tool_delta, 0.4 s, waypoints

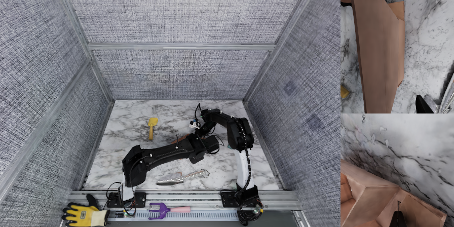R 166 868 473, -55 77 -32, 67 64 38, 0. L 116 740 331, 2 92 40, 47 34 -81, 38. Camera 881, 0 77 64, 100 0 0

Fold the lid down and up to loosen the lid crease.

R498509501496499502500 L504484489490506498501
